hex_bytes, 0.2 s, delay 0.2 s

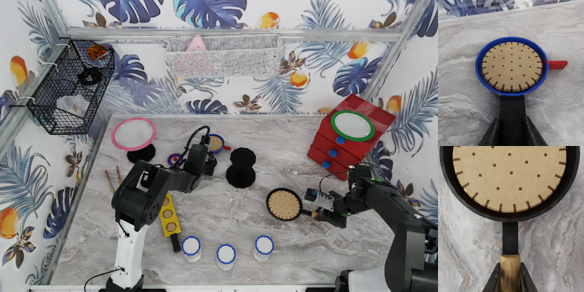R 337 821 361, -41 90 14, 32 0 95, 20. L -44 852 616, 23 57 79, 96 0 -28, 28. Camera 874, 0 78 62, 100 -1 0

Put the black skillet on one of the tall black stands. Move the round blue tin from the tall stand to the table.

8057FD80180280B800FFF7F88058067EF7F280F706
